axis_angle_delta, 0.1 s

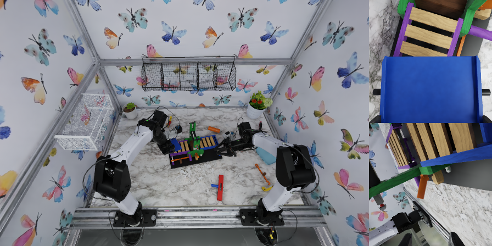R 306 -119 114, -1 86 -51, -26 -49 -83, 34. L 320 149 148, 16 -33 -93, -87 -48 2, 82. Camera -117 68 881, 63 0 -78, -1 -100 0

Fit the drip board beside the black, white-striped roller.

right position: 0.0 0.0 0.0; gripper: 3.5
left position: 2.5 -3.2 -0.6; rotation: -0.37 -0.25 -0.90 13.3; gripper: 4.1
